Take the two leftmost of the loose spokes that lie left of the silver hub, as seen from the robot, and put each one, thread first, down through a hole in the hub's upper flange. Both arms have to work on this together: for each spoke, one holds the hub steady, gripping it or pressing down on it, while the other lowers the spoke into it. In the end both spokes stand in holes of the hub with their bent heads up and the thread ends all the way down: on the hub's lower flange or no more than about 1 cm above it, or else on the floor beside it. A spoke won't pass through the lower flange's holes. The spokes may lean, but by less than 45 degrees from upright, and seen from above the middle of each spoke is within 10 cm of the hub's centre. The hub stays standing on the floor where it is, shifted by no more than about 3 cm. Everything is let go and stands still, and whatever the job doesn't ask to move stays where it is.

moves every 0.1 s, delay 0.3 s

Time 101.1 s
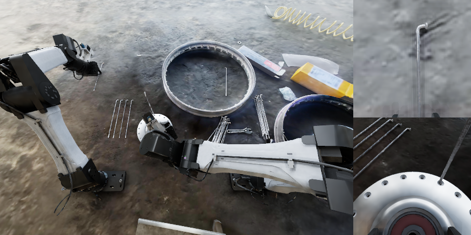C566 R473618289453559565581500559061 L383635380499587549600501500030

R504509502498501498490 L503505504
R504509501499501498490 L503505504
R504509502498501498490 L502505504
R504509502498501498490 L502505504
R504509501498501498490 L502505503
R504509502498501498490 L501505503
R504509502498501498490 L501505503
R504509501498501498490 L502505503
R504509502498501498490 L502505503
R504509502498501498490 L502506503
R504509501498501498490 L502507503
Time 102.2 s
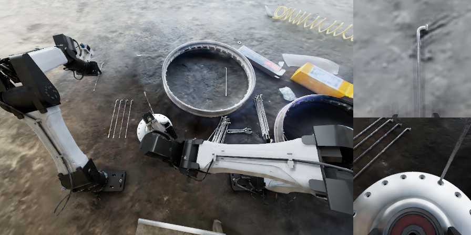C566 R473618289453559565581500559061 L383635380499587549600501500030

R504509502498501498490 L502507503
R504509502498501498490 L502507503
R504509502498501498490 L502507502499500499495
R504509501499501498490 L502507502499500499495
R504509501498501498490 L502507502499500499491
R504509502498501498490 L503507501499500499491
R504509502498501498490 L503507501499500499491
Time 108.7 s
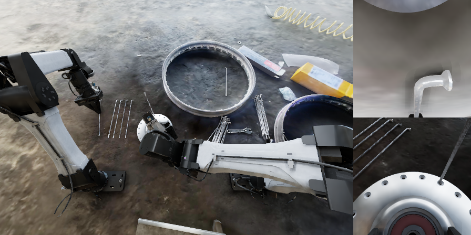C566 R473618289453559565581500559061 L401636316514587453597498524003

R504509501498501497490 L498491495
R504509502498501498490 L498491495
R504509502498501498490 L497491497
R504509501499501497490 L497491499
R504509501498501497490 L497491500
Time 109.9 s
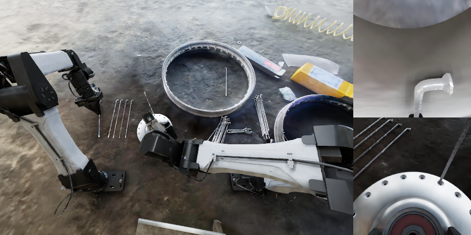C566 R473618289453559565581500559061 L401636315513586451597498524003

R504509501498501497490 L500494500
R504509501498501497490 L500495500
R504509502498501498490 L500495500
R504509502498501498490 L500495501
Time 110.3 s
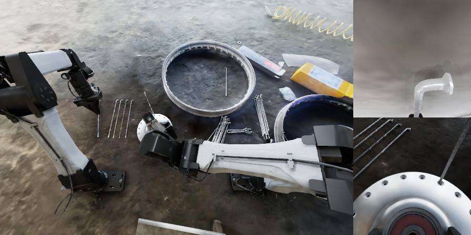C566 R473618289453559565581500559061 L401635315512587452597500524003

R504509501499501497490 L500494501
R504509501498501497490 L500494501
R504509502498501498490 L500494501
R504509502499501497490 L500494501
R504509502499501497490 L500494501
R504509501498501498490 L500495501
R504508501498501498490 L500496500
R504509501498501497490 L500498500
R504509502499501497490
R504509502499501497490
R504509502498501498490 L502483500505500501490
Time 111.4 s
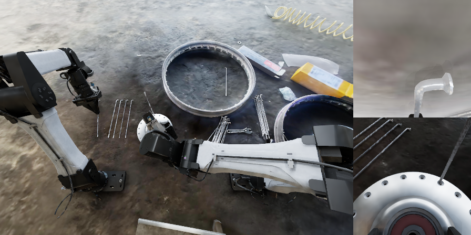C566 R473618289453559565581500559061 L401634315512587453597500524003

R504509502498501498490 L504468500509500502498
R504509501499501498490 L512449497516500504498
R504509501499501497490 L520438496520500505498
R504509502498501497490 L519458496514500503498
R504509502498501498490 L512482499507500501498
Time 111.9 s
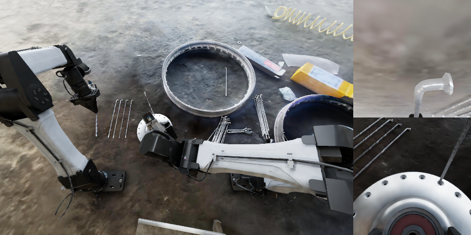C566 R473618289453559565581500559061 L401628315510590458597500524002

R504509502499501498490 L505505501
R504509501499501497490 L502513501497499499498
R504509502498501497490 L502512503
R504509502498501497490 L502512503
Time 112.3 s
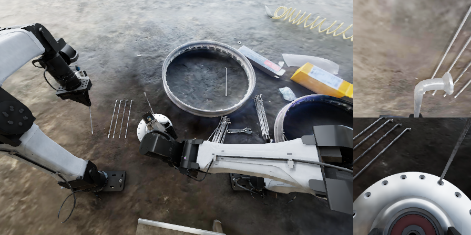C566 R473618289453559565581500559061 L405611313505597475597501523002

R504509501498501497490 L502512503
R504509501499501498490 L502512503
R504509501499501498490 L502512503
R504509502498501497490 L502512503
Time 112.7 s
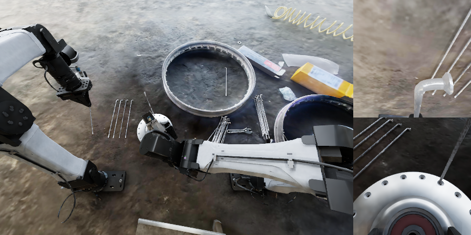C566 R473618289453559565581500559061 L405612313505596474597501524002

R504509501498501497490 L501511504
R504509501498501497490 L501510504
R504509502499501498490 L501509505
R504509501499501497490 L501509505
R504509501498501497490 L501509505
R504509502498501497490 L501509505
R504509501499501498490 L501509505
R504509501499501498490 L501509505
R504509502498501497490 L501508504
R504509502498501497490 L501504504
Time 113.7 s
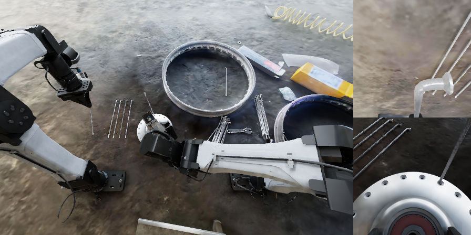C566 R473618289453559565581500559061 L405612313505596473597502524002

R504509501498501498490 L501501502
R504509501498501498490 L502501501
R504509502499501497490
R504509501499501497490
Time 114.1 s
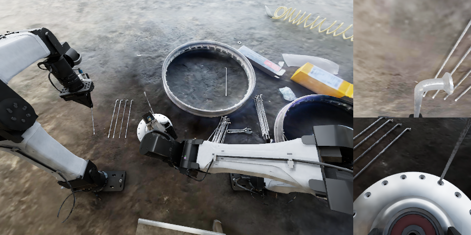C566 R473618289453559565581500559061 L405614314505596472597501524002

R504509501498501498490
R504509502498501498490
R504509502499501497490 L506497505504502497498
R504509501499501497490 L510493509509505495498
R504509501498501497490 L519485516516510492498
R504509502498501497490 L526476521523514490498
R504509502499501498490 L532465525529518488498
R504509502499501497490 L536460526533521487498
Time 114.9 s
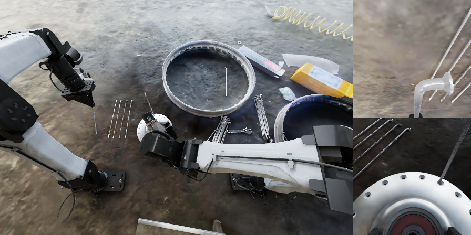C566 R473618289453559565581500559061 L407615315508596474597498523002

R504509502498501497490 L539459523534523486498
R504509501498501497490 L541461520534525485498
R504509501498501497490 L542460516534526486498
R504509502499501497490 L543459514534527486498
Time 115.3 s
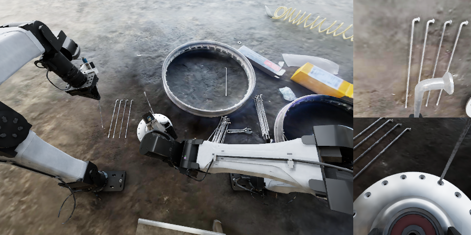C566 R473618289453559565581500559061 L417607320516599496599484505002

R504509502499501497490 L544459509534528486498
R504509502498501497490 L544459506535529486498
R504509501498501497490 L544461500535530487498
R504509501498501497490 L544461496536530487498
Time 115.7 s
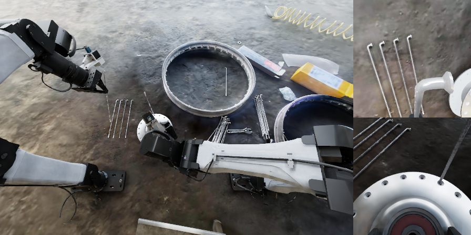C566 R473618289453559565581500559061 L429598322532594516593472477002

R504509501498501497490 L544462490536531487498
R504509502499501497490 L544464486536531487498
R504509501498501497490 L543467481536532487498
R504509501498501497490 L542470477536532486498
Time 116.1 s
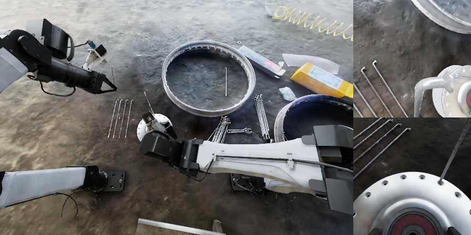C566 R473618289453559565581500559061 L441591318549582528580471447002

R504509502499501498490 L539469475538532485498
R504509502499501497490 L537467475540531485498
R504509501498501497490 L531470479535527487498
R504509501498501497490 L525474482530522489498
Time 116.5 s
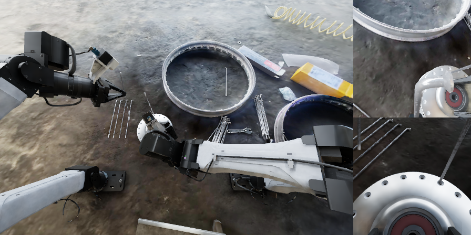C566 R473618289453559565581500559061 L453587309567568531558479421002

R504509501499501497490 L515479491522515492498
R504509501498501497490 L509482497517509494498
R504509502498501497490 L504487501510505497498
R504509502498501497490 L500494501505502499498
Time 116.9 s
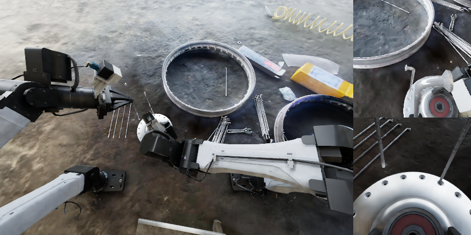C566 R473618289453559565581500559061 L461584301580553528536494407002

R504509501499501497490 L500495501504501499498
R504509501499501497490 L500494501504501499498
R504509502498501498490 L500493502505501499498
R504509502498501497490 L500493502505501499498
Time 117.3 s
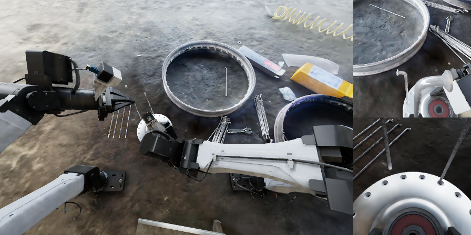C566 R473618289453559565581500559061 L462583301582550527533496406002

R504509501499501497490 L500493502505501499498
R504509501499501497490 L500493502505501499498
R504509501498501497490 L500493502505501499498
R504509502498501497490 L500493502505501499498
R504509501498501497490 L501494502505501499498
R504509501498501497490 L501494502505501499498
R504509501499501497490 L501494501504501499498
R504509502499501498490 L501495500503501499498
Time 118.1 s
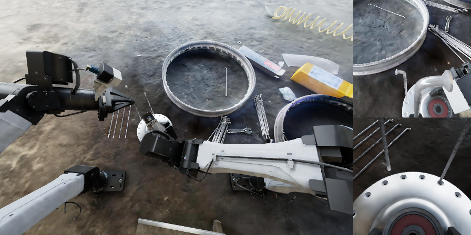C566 R473618289453559565581500559061 L462584300582550527533496406002

R504509502498501497490 L501495500
R504509501498501497490 L501495500
R504509501499501497490 L501496500
R504509501499501497490 L501495500
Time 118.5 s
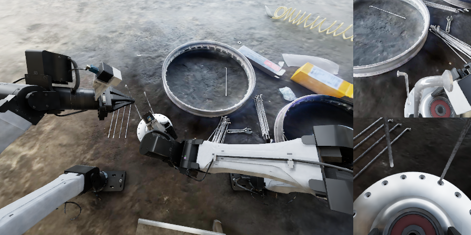C566 R473618289453559565581500559061 L462583301582550527533498405002

R504509501498501497490 L501495500
R504509502498501497490 L501496500
R504509501499501497490 L501495500
R504509501499501497490 L501495500
R504509501498501497490 L501496500
R504509501498501497490 L503499499
R504508501499501497490 L504502498
R504509501499501497490 L505505498
R504509502499501497490 L507505498
R504509502498501497490 L506502499
R504509501498501497490 L505502500
R504509501499501498490 L504503501
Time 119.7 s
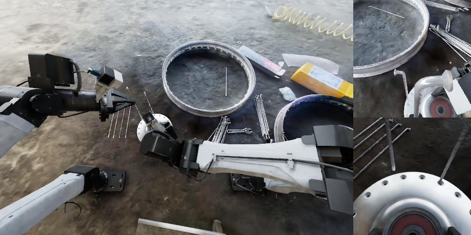C566 R473618289453559565581500559061 L463585300583550527532499405002

R504509501499501497490 L503504501
R504509501498501497490 L501505503
R504509502498501497490 L499505504
R504509502499501497490 L499504504
